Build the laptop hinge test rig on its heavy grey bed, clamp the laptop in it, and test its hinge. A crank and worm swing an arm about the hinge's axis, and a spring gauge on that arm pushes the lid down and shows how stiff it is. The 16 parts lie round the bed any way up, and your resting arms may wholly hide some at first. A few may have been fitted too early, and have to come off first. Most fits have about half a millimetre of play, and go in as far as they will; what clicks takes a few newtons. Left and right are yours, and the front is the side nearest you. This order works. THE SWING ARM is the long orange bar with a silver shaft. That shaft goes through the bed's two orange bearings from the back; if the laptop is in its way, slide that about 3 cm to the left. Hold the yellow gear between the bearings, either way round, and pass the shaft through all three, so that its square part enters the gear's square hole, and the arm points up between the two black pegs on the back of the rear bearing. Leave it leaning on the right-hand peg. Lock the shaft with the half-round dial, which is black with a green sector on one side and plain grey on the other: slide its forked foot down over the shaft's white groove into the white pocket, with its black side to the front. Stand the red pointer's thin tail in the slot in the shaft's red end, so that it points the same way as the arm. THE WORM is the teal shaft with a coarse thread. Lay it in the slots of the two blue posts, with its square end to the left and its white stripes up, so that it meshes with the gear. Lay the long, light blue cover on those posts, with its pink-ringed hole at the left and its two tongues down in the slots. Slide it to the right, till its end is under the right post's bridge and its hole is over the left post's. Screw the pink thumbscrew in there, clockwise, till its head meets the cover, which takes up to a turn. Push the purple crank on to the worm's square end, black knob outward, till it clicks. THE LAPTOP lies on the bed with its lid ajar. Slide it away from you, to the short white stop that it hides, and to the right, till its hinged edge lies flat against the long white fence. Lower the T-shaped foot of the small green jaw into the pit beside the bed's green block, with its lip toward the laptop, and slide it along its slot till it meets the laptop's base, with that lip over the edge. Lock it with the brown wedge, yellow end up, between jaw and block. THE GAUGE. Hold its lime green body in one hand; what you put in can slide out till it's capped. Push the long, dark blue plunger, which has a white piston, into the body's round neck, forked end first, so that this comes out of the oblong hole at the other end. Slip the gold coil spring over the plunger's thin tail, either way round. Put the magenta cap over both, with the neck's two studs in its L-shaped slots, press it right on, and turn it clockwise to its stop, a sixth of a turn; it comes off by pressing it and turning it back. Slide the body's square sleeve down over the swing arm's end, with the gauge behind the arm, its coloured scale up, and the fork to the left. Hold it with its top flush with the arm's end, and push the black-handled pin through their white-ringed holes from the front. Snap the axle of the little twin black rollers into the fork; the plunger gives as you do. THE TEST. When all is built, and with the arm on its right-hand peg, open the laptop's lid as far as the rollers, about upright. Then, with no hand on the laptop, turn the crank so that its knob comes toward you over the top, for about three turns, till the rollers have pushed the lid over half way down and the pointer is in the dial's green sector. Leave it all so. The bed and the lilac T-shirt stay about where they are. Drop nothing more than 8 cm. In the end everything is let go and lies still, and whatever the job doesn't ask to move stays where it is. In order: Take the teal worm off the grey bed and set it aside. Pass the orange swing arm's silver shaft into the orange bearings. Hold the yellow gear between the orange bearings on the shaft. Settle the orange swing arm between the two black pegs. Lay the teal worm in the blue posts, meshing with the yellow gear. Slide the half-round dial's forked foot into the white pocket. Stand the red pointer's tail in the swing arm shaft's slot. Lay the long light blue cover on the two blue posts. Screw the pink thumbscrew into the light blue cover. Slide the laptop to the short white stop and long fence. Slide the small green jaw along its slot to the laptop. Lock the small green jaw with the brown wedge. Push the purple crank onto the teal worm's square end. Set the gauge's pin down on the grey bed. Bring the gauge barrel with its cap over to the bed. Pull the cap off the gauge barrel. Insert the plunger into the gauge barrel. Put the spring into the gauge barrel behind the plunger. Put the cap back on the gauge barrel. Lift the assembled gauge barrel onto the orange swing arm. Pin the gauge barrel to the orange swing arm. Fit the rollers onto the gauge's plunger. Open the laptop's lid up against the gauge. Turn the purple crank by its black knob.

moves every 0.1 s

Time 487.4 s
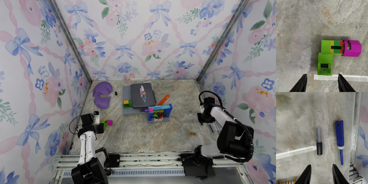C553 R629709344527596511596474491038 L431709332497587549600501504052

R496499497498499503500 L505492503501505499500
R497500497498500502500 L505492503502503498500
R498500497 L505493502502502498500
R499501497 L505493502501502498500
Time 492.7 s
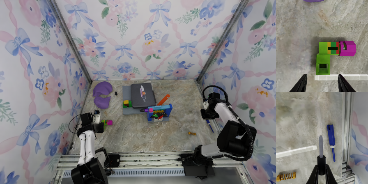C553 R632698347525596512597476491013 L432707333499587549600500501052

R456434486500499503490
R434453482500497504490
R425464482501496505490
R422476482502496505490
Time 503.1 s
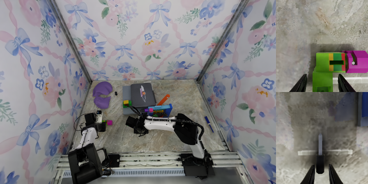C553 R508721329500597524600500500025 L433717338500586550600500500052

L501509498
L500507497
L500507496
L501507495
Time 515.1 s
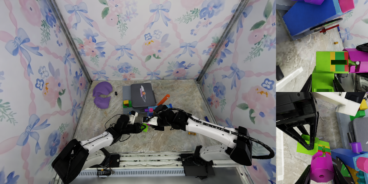C553 R524684329448581527507473596037 L514696327585544529551419472030

R510489498 L496505502499498502490
R511488497 L495507503498497503490
R513486496 L495508503498496504490
R515483495 L494509503498496504490
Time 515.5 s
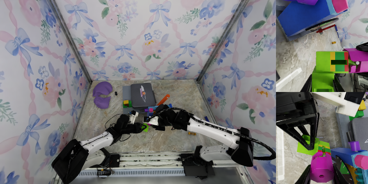C553 R525682328448581527507473596037 L515694327587541528549418471030

R514485496 L493511504498496505490
R513488497 L492513504497496505490
R512491498 L492516503497496506490
R511492498 L492516503497496506490
R511492498 L492516503497496506490
R511492498 L492516503497496506490
R511492498 L492516503497496506490
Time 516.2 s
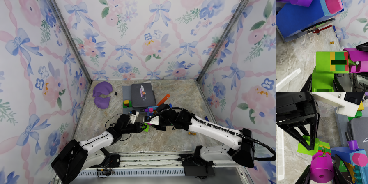C553 R526680328447581527507473596037 L516693327587540528548418469030

R511493498 L491517503497496506490
R511494498 L491518502497496506490
R510494498 L491518502497496506490
R505497498499503496490 L495508500498496506490
R500501499498505494490 L498498498500497506490
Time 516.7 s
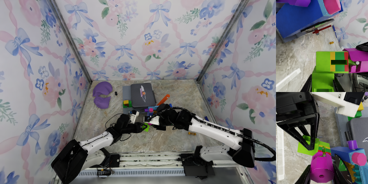C553 R526679328448581527507473596037 L516692327587540528547418469030

R500501500499505494490 L498499499500497507490
R501505501499505495490 L496504501500497507490
R502507501500505494490 L495511502498497507490
R502505501502504494490 L492515503497496507490
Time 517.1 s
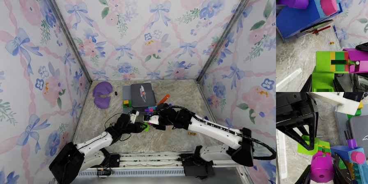C553 R526679328450582527510474596037 L516691326586542529550419470030

R503503503503504496490 L492514504498495507490
R504502504504504499490 L493514504498495506490
R505501503502502501490 L493514504498496506490
R505500503501500501490 L492514505498496506490
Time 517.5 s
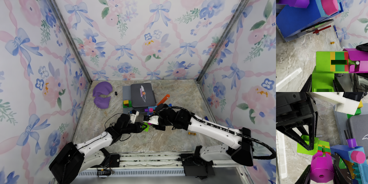C553 R526679328451582528511474596037 L516691326586542529550419470030

R505499501499499499490 L492515505498496506490
R505499501498499497490 L492516503498496506490
R505498499500500495490 L492516504498496506490
R504498498501501493490 L491517504498496506490
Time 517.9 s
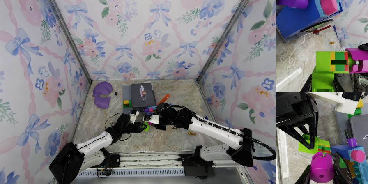C553 R526677328450583526510476596037 L516691327586542529550419469030

R504499498503502495490 L491518504497496506490
R505499500505503496490 L490520504497496506490
R507500500503502498490 L492517503498497505490
R508500501501501498490 L494514503499498504490
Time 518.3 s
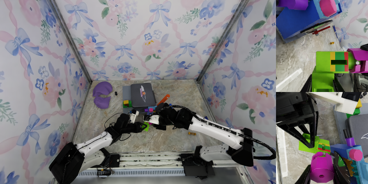C553 R526676327451583528510474596037 L516690327586541529549419468030

R508501501 L494514503499497504490
R507503499 L493516503498497504490
R506503499 L493516503498497505490
R506503499 L493516503498497505490
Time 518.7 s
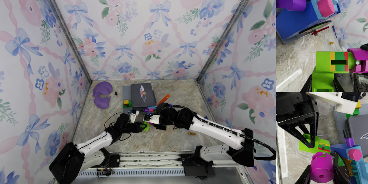C553 R527676327451583528511474596037 L516690327587541528549419467030

R507504499501501497490 L493517503498497505490
R507504499501501497490 L493517503497496505490
R506504500 L494516503497496505490
R505504500 L494514502497497504490
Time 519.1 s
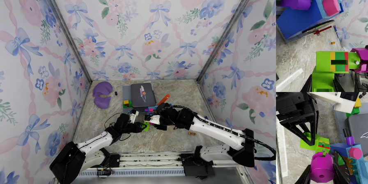C553 R528676327452583528511474596037 L515692327586542529550420469030

R504503500 L495510502498497503490
L497507501499498502490
R496497501 L499504499
R494496501500499503490 L500502499
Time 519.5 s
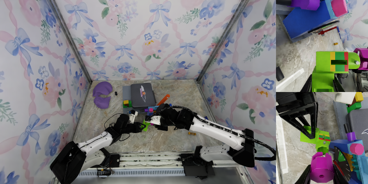C553 R530678327455585529511473596037 L514694328584544531553420470030

R494496500500499503490
R495496500500499503490
R495496501
R495497501
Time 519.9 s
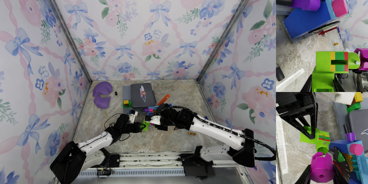C553 R529678327455584529511473596037 L514694328584544531553420471030

R496497500
R497498500
R498499500
hold
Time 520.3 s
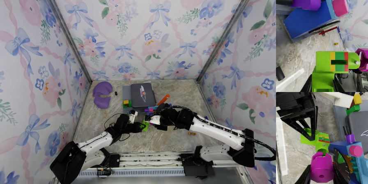C553 R529677327453584529511473596037 L514694328584545531553420471030

hold
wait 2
R503493499503500503490
R506487497505500506490
R513488498508505516490
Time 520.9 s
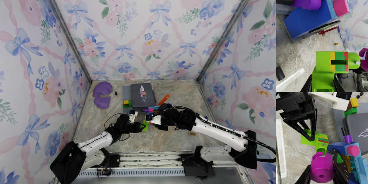C553 R529675327449580531512471595037 L514694328584545531553420471030

R518493499510510524490
R536503502496524519490
R547502506481537513490
R551498510472545508490
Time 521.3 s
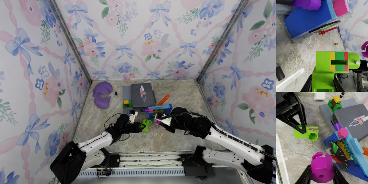C553 R542674328445572542539478589037 L514694328584545531553420471030

R556505504466547502490
R556506499465547500490
R557509497465548499490
R555518496464549498490
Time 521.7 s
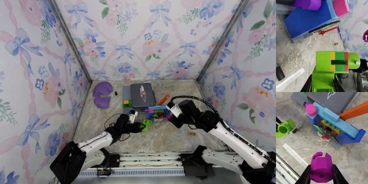C553 R558672333463583542578502563037 L514694328584545531553420471030

R553524494465549498490
R549536493465547495490
R545545493465544493490
R531559492468532491490
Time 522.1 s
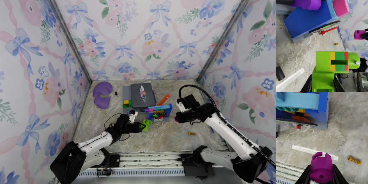C553 R572682336484595526598512518037 L514694328584545531553420471030

R519567492471521491490
R510566488476511491490
R505560491481506492490
R503549494487504494490
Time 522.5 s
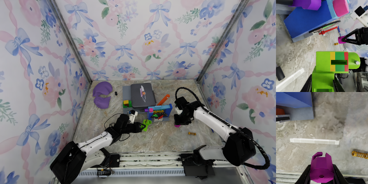C553 R574701334494600505600506504037 L514694328584545531553420471030

R503544495489502495490
R504539493491502496490
R504535491492501496490
R505529489494501497490
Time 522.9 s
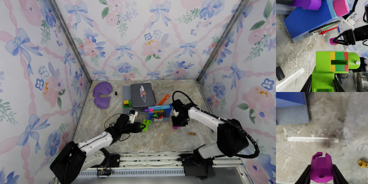C553 R574711335496600501600504503037 L514694328584545531553420471030

R506525488494501497490
R506517488494501497490
R506512488494501497490
R506509488493501496490
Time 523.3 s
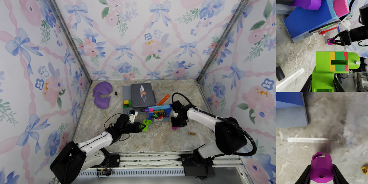C553 R574715336496600502600504503037 L514694328584545531553420471030

R507508486493501496490
R507508485492501496490
R507507485493501496490
R507507485493501496490
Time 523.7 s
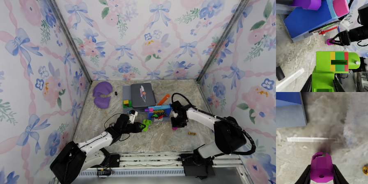C553 R574716335497600499600503503037 L514694328584545531553420471030

R506505487494501497490
R504502492496500498490
R502500496
R501500498
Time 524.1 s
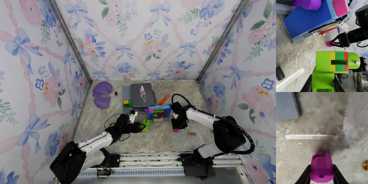C553 R575717332498600495600502502037 L514694328584545531553420471030

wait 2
R500501501
R501502501
R501504500
R500506501
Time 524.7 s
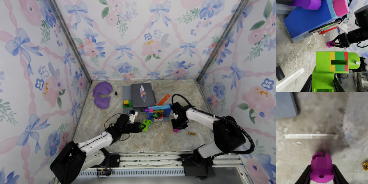C553 R576717332499600494600501502037 L514694328584545531553420471030

R500507502
R499507504
R499506505
R499505506
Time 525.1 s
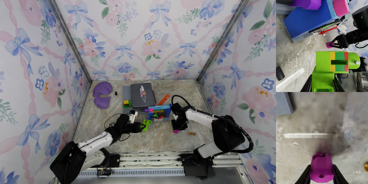C553 R576719331500600493600501502037 L514694328584545531553420471030

R500500500500500500490
hold
R500499500
R500498500
R500497500
R500496500
R500496500
R500496500500500500514
R500496500500500500514
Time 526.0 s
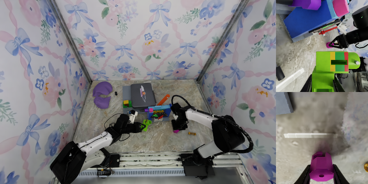C553 R576719330500600492600500502044 L514694328584545531553420471030

R500496501500500500511
R499497503
R498497504
R498497504
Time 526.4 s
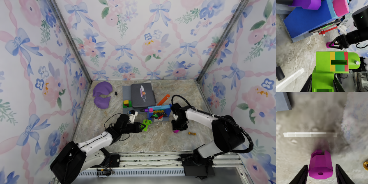C553 R576718330500600491600500502049 L514694328584545531553420471030

R499498503
R499499503
R499499502
R499499502
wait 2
R500494500
R501490499
